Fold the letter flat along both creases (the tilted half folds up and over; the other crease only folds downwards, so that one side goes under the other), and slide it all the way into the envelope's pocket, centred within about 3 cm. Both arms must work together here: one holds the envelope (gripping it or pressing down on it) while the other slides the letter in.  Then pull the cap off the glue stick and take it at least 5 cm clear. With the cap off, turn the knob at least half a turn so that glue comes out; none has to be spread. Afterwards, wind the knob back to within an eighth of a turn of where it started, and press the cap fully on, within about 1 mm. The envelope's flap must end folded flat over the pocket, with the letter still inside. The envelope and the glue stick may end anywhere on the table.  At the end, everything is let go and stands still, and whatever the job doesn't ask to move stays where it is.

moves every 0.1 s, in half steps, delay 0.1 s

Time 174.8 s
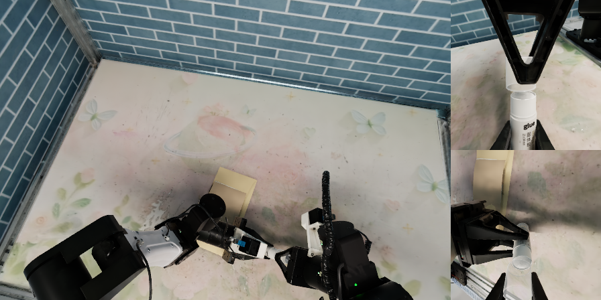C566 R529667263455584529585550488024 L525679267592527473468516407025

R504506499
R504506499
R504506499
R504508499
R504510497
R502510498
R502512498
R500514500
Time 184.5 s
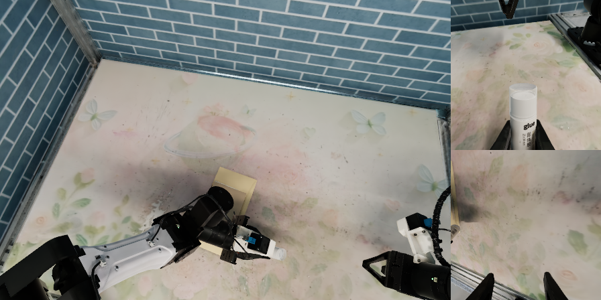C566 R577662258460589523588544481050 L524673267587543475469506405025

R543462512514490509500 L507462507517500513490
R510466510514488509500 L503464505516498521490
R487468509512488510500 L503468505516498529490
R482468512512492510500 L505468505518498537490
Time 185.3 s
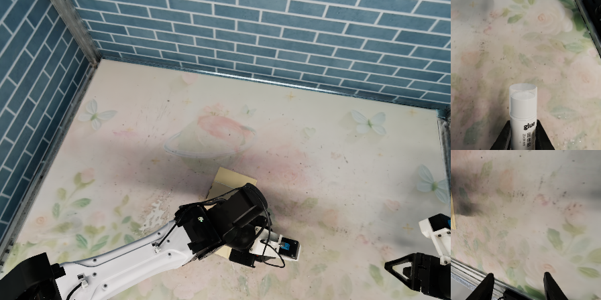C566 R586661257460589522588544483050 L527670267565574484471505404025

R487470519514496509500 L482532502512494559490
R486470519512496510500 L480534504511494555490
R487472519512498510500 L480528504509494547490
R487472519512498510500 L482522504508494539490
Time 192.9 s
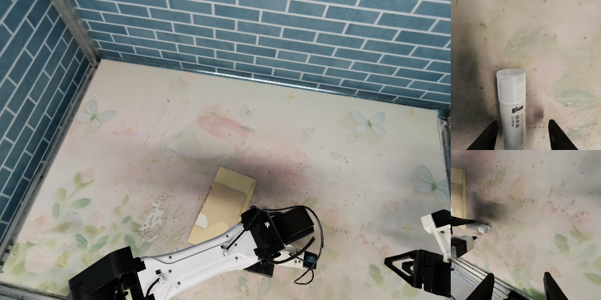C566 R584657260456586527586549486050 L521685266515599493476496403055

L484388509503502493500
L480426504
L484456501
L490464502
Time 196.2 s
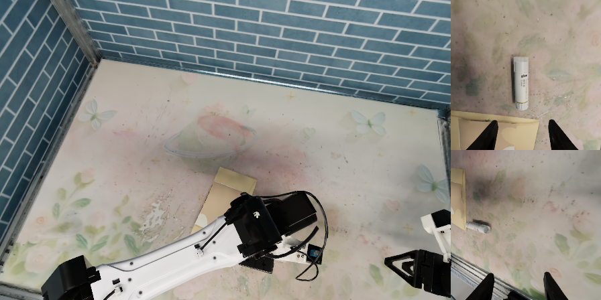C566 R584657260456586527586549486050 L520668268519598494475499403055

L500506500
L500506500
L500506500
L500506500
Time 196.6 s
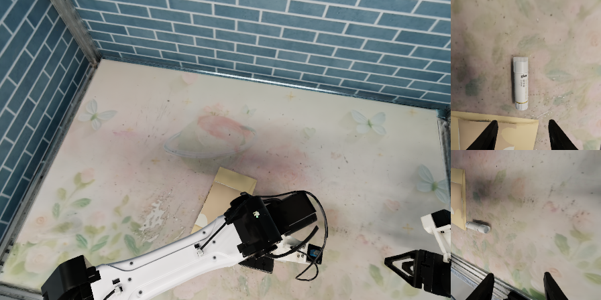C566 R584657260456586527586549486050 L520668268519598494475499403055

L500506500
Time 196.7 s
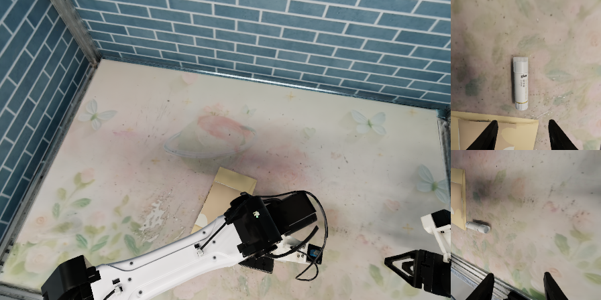C566 R584657260456586527586549486050 L520668268519598494475499403055

done
